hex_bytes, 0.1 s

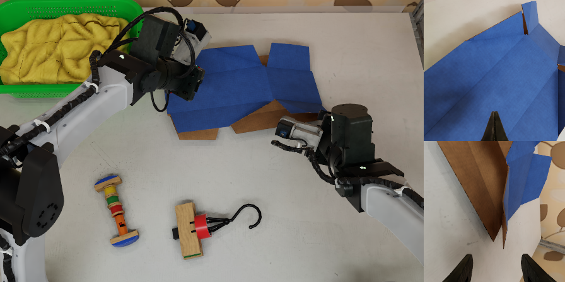R 226 755 360, -5 67 74, 24 -71 66, 55. L -35 722 457, 51 76 39, 78 -22 -59, 0. Camera 834, -1 92 40, 100 1 0

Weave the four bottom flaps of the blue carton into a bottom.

80080080080B8027FB6DD800800800800800800FFF
